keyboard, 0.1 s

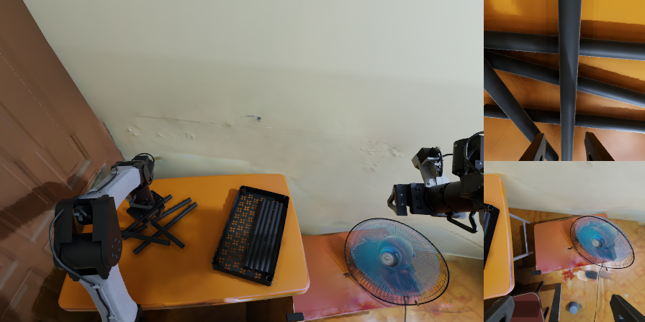R 410 510 342, 4 87 49, 100 -1 -6, 92. L -298 755 437, -1 100 -2, 59 2 81, 37. Camera 819, 0 73 69, 100 0 0

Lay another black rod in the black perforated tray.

L> f3
